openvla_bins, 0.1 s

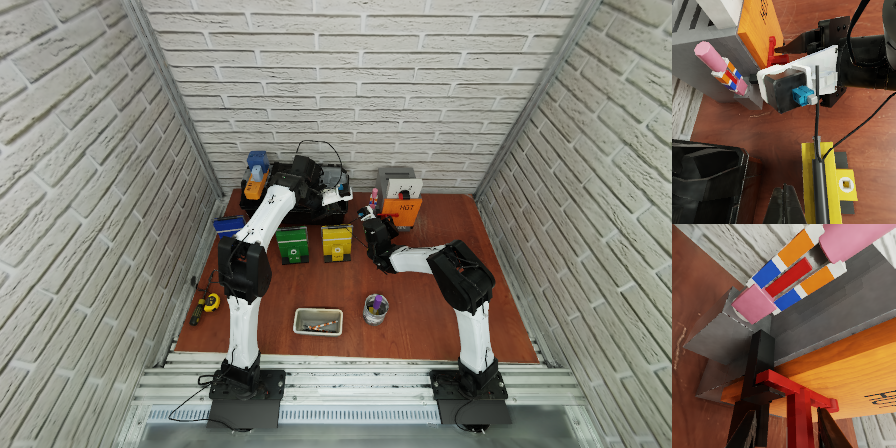R 182 -9 990, 30 -53 79, 66 -48 -58, 38. L 4 -46 883, 68 25 69, 8 91 -41, 0. Camera 885, 1 -62 -78

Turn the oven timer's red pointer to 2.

128 128 126 128 128 129 105 128 128 128 128 128 128 0
